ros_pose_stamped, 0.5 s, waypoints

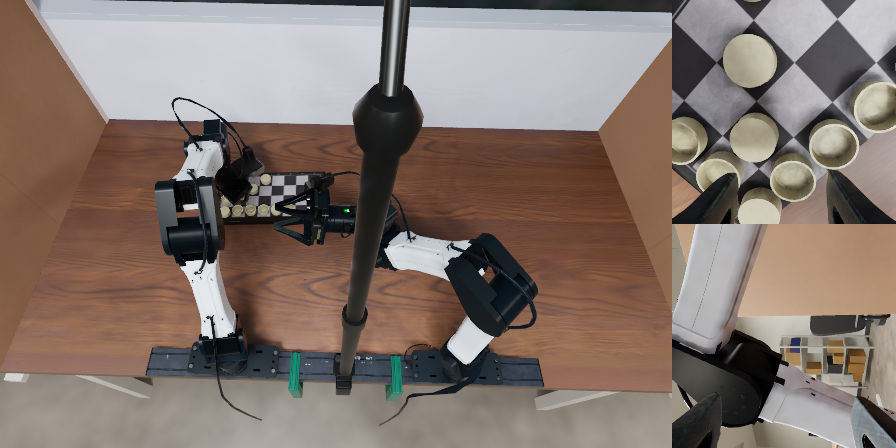R 222 138 317, -6 99 13, -11 12 -99, 57. L 419 296 100, 19 -8 -98, -67 -74 -6, 42. Camera -196 21 996, 51 1 -86, 3 -100 1
right_pose: {position: {x: 0.2218, y: 0.1375, z: 0.3174}, orientation: {x: -0.659, y: 0.014, z: 0.059, w: 0.750}}
right_gripper: {position: 0.0575}
left_pose: {position: {x: 0.4194, y: 0.2958, z: 0.1004}, orientation: {x: 0.928, y: -0.358, z: 0.103, w: 0.005}}
left_gripper: {position: 0.0421}

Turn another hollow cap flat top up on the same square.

right_pose: {position: {x: 0.2224, y: 0.1373, z: 0.3174}, orientation: {x: -0.660, y: 0.015, z: 0.062, w: 0.748}}
right_gripper: {position: 0.0578}
left_pose: {position: {x: 0.4020, y: 0.3044, z: 0.0944}, orientation: {x: 0.920, y: -0.379, z: 0.097, w: 0.009}}
